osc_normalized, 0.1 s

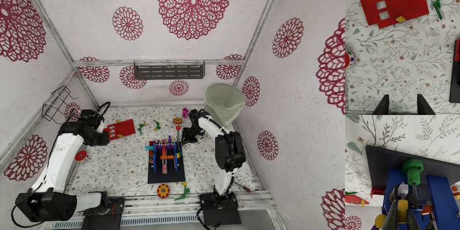R 310 -135 119, -13 49 -86, -96 -28 -1, 12. L 269 303 233, 31 0 -95, 2 -100 1, 34. Camera -116 -46 884, 65 -3 -76, -4 -100 0

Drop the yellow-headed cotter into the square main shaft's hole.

[0.001, -0.005, 0.004, 0.000, 0.000, 0.000, 0.81, 0.000, 0.000, 0.000, 0.000, 0.000, 0.000, 0.28]
